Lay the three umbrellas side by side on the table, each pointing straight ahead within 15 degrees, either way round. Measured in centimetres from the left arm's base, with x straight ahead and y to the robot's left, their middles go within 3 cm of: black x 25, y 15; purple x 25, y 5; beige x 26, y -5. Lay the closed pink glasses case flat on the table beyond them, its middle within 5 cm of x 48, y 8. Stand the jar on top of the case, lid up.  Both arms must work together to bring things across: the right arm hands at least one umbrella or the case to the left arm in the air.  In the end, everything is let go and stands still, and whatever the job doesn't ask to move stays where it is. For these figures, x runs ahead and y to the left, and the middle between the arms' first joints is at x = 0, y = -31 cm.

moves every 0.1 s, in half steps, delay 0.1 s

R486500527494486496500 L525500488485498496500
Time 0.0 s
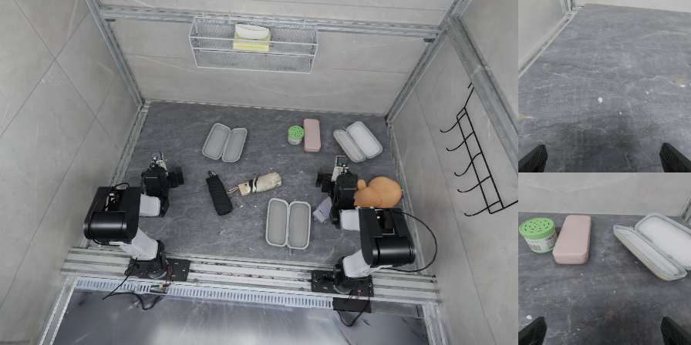C559 R576726388510537592599497490094 L415735395484548586598502518094

R474500552488472494500 L553500477471494492500
R460498577482458491500 L572492470461490488500
R455498582481452489500 L571488463455484486500
R450506575476446487500 L559504447445478487500
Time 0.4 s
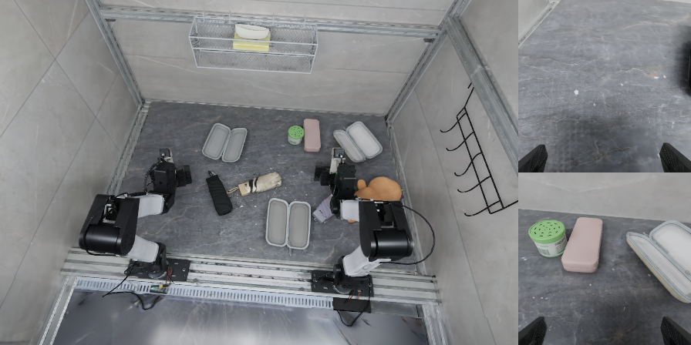C559 R572724396500540592600495502094 L426733394488557581599499515094

R447516570473444486500 L553514434437478488500
R448518567472444487500 L553514430435478489500
R447518566472444487500 L553508430438476490500
R447520561470444488500 L554512427436478491500
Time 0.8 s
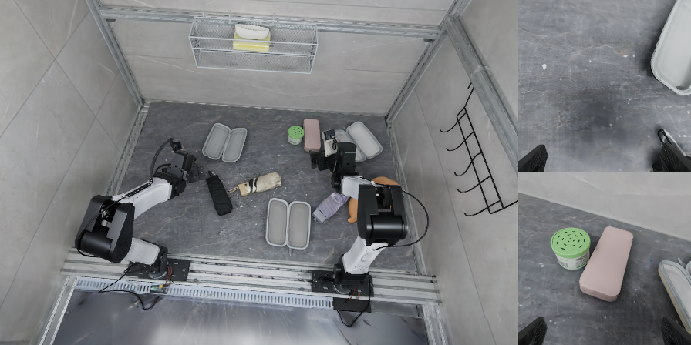C559 R566722411481548585596490527094 L439730390491576565598495520094

R448520558470444488500 L554512423434478492500
R451524555468444489500 L556508424436480491500
R451526550467444487500 L562502426438480490500
R464528522473458491500 L537504438453484494500
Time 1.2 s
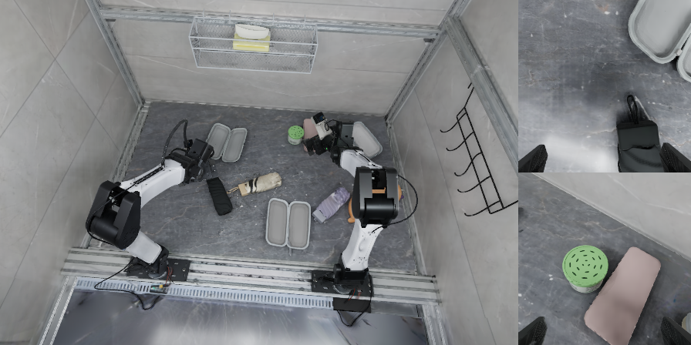C559 R559721426464558574585488551094 L451729384493591542596495527094

R468530511472462493500 L530502439455486495500
R467530505472464493500 L528502442456486497500
R467520523477464493500 L536496451460488495500
R472520507480472496500 L527498460469492495500
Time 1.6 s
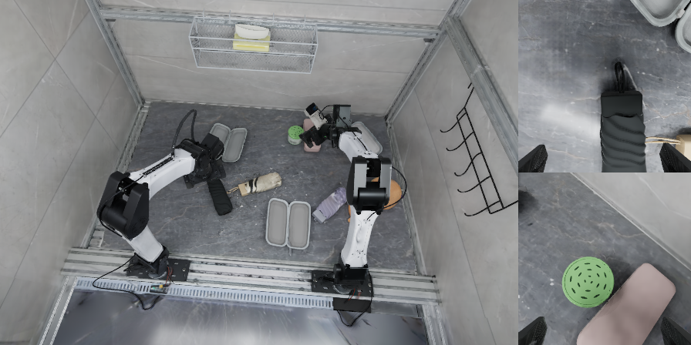C559 R555722433456565562575489565094 L459728378495597524594497533094

R476522496481474498500 L519498457472492498500
R476522492479476499500 L515496462473492500500
R476518501484478499500 L518496469475494499500
R477518498485480501500 L516496472478494500500
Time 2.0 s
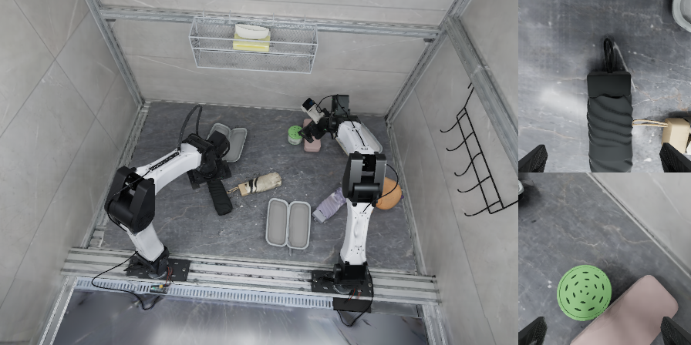C559 R554722438453570554568490573094 L463728375498599514593497536094

R475520494485482501500 L510498471480494501500
R475518494485482501500 L511496472480496501500
R473518495485482501500 L512496474480496501500
R474516493485482501500 L513496476480496501500
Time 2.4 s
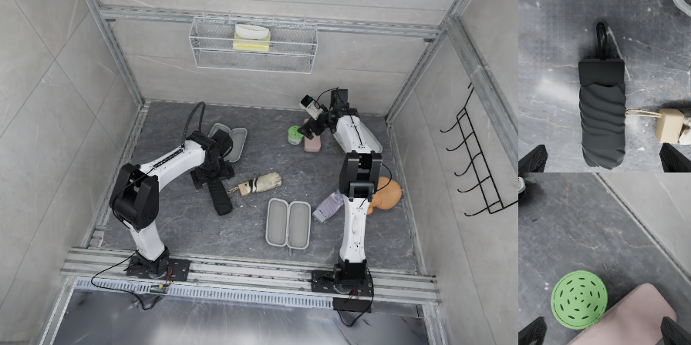C559 R553722440451572550564491576094 L466727374500600508593497537094

R476518487487486502500 L507498477485496501500
R479520479487488502500 L500500478488496503500
R482520477488492503500 L495500480491498504500
R482516482491492504500 L494500483491498504500
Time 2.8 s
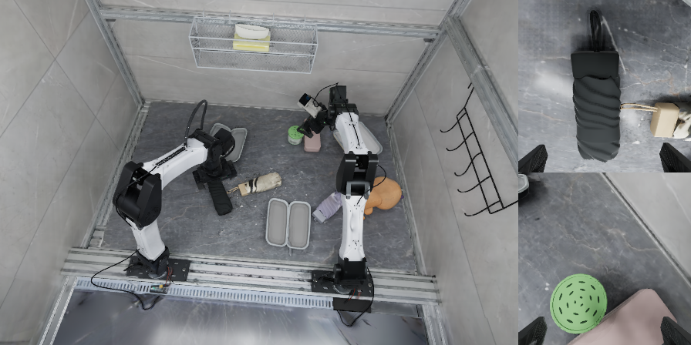C559 R552722441450573546561492579094 L468727373501600504593497538094

R482514486493492503500 L494498483491498504500
R483514488493494503500 L494498483491498504500
R485512492495494504500 L496498487493498503500
R490508494497496504500 L497500493
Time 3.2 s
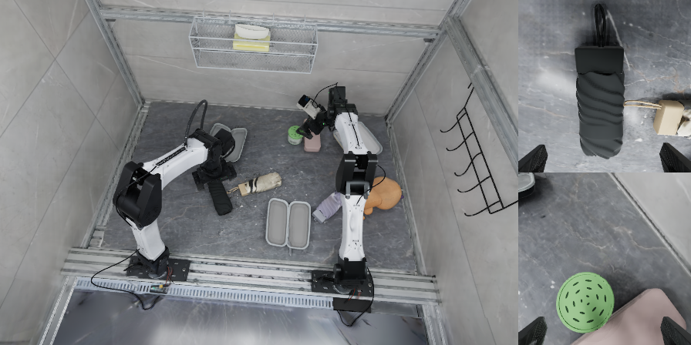C559 R551723440448574543559495581094 L468727372500600501592499538094

R495502498 L498502496
hold
hold
hold
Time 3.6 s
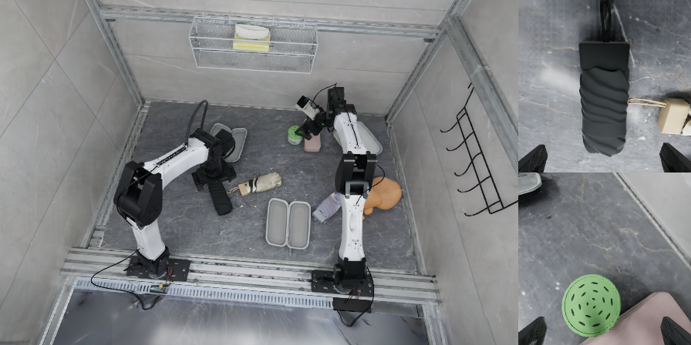C559 R550724439447574541558496582094 L467727371499600499592501539094

hold
R486518498492500497500 L502528499
R469536495483500497500 L501556497
R465558497485502496500 L502582495
R473574495487502495500 L503594496
R489572496489506496500 L508582503
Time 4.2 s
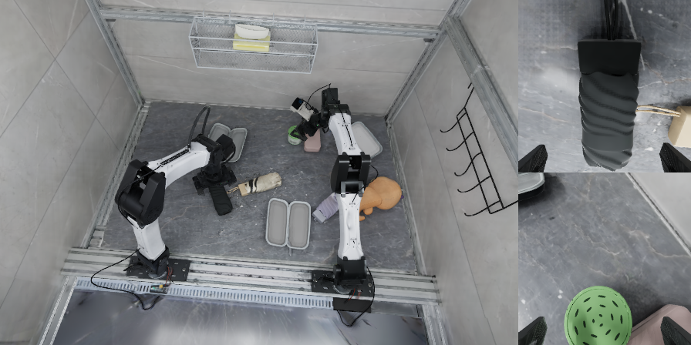C559 R544729439446576536555500583094 L467734369498600497592503539094

R503558512498508496500 L511568508507500497500
R510538515501508497500 L509542509507500497500
R509520514503508496500 L506524508507500497500
R508510512503508496500 L503512505505500497500
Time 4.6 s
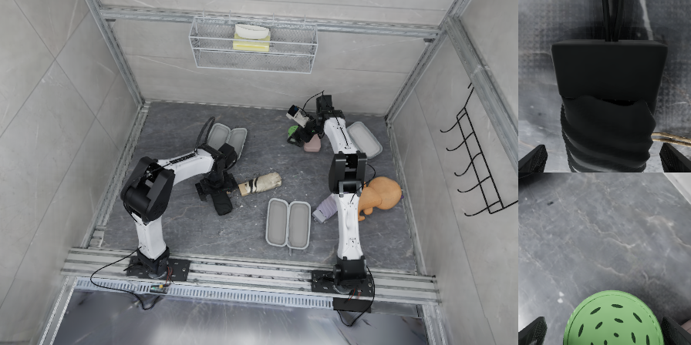C559 R543737438446577534555502583094 L468744369498600498592502539094

R509506509501508497500 L499510503
R508502507501506497500 L497508499
R508500507501506497500 L496508497
R507500505501506497500 L496506497
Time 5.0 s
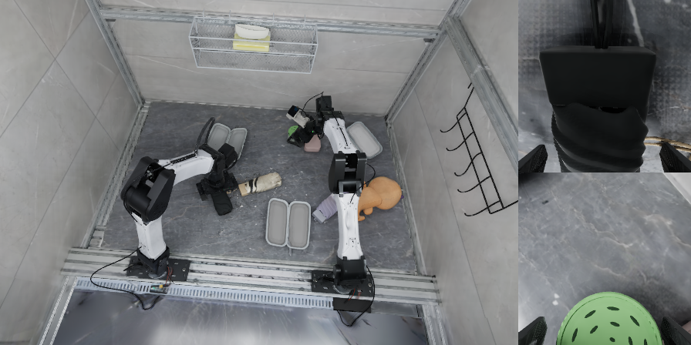C559 R543738439446577535556502583094 L468744370500600499592501539094

R506500504
R504498503
R503492501
R501490502502500499460 L497500499500500500460
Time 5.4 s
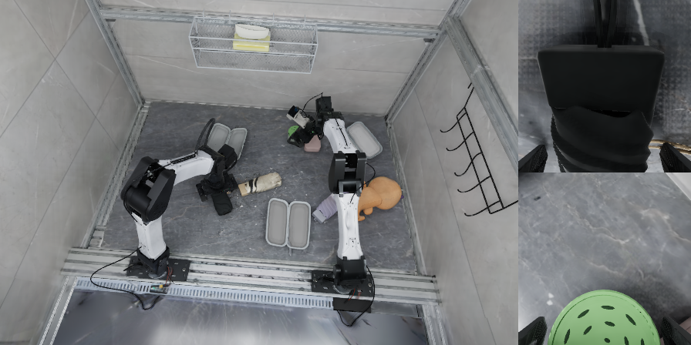C559 R544740439448578535558502581094 L468745370500600500592501539094

R501490502503500501460 L497500499500500500460
R500490500503498501460 L498498501500500500460
R498490501503498501460 L498498501500500500460
R500492500503498501460 L498498501500500500460
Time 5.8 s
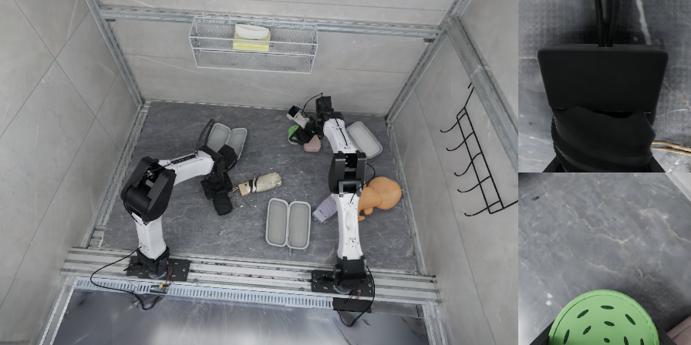C559 R544740440448578536558502581065 L468745369500600499592501539050

R500490500503498501460 L500498500500502500460
R500490500 L500498500500502500460
R500492500 L500498500500502500460
R500478500 L500478500
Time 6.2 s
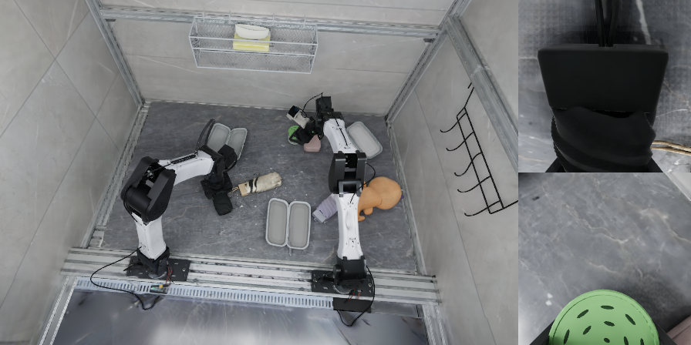C559 R544740440448578536558501581065 L468745369500600499592501539048

R498464501505500502490 L500460500
R498440501508500503490 L500432500
R498416501510500502490 L502408504
R499412503512500503490 L503420507
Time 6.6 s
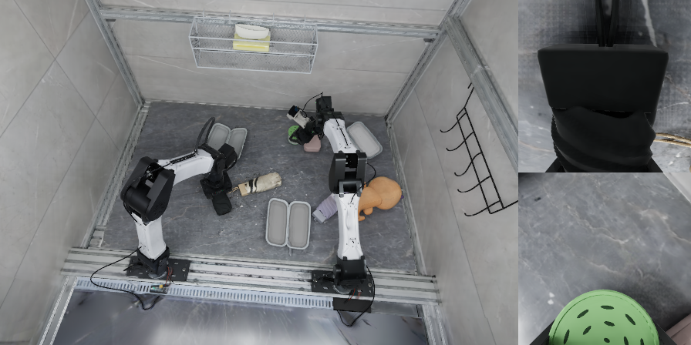C559 R544738439448578536558501581065 L468742369498600498592503539048

R499422503511500504490 L501444502
R500434504510500502460 L497472495
R500450504507500501460 L497484495
R499456503505498502460 L501484502
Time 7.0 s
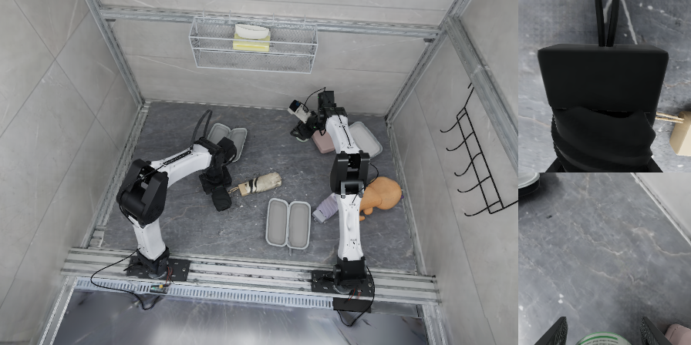C559 R543730439448576539558498581060 L468735369499600499592501539048

R499454503505500502460 L502484504
R499454503505500502490 L504484505
R499462503 L505484506
R499464503505500502490 L505488506
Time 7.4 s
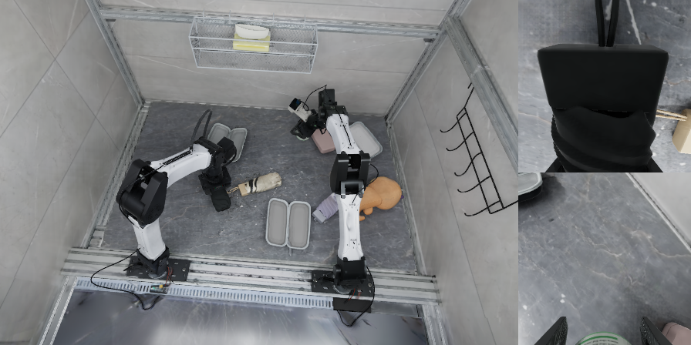C559 R543728439448576539558498581060 L468735369498600498592502538048

R498466505505500502490 L502494504
R497472504
R499472503
R499472503
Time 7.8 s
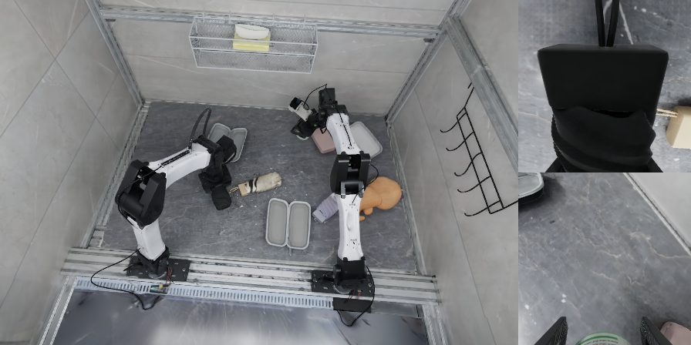C559 R543727439448576539558498581060 L468733370499600499592501538048

R499474503
R499476503
R499482503
R498488501
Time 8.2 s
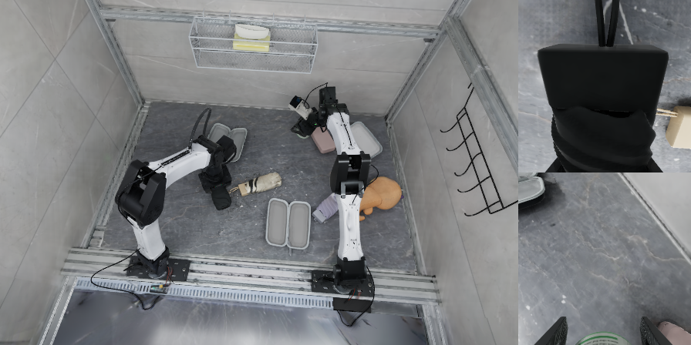C559 R543724440448575541558497581060 L468733370499600499592501538048

R497496499
hold
R499504498
R500504500
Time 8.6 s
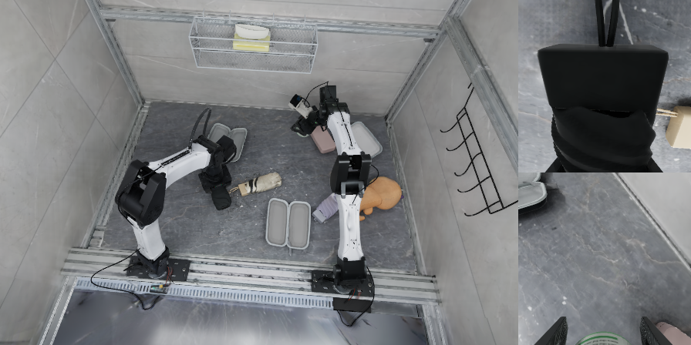C559 R543723440447574541558496581060 L468733370499600499592501538048

R499506498
R500504500
R500506500
R502504499
R500504500
R500504500
R500504500
R500504500
R475504485498510501490 L470494499500504500490
R448506472497522499490 L441490497500510500490
R446500475499524498490 L437488497500510500490
R431482491508528498490 L428488499500514500490
R436478502513534498490 L427494496500520500490
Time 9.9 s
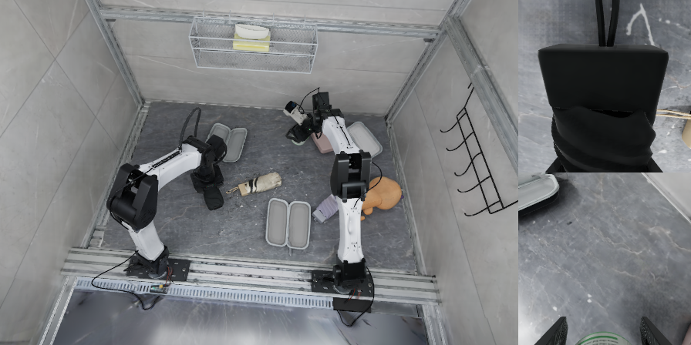C559 R536726432449577539563503577060 L460732369500600500593500536048

R444492494507542497490 L413498491498522501490
R463494502507536497490 L434498496498518501490
R460494504507536497490 L437498499498520501490
R459494502507538497490 L434502496498522501490
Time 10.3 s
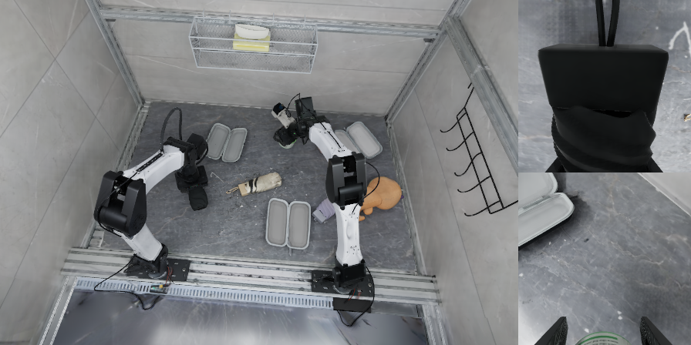C559 R525725428455577545573502569060 L448731369500600501595500530048

R452498492505542496490 L418504491498524501490
R460494495507534497490 L433500495498520501490
R460500495507534497490 L437500497500522500490
R464508495507536497490 L432502497500524500490
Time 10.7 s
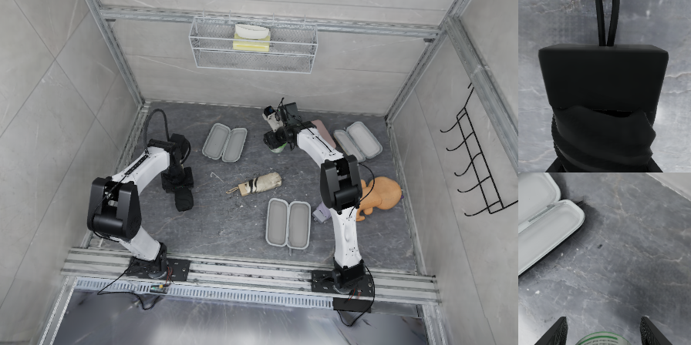C559 R516726424462579549581503558060 L436731368500600500597500524048

R458516491505538497490 L417504494498524501490
R470512497507532497490 L435500498500520500490
R480520505508524498490 L437500499500522500490
R498530514510518497490 L432502497497524499490
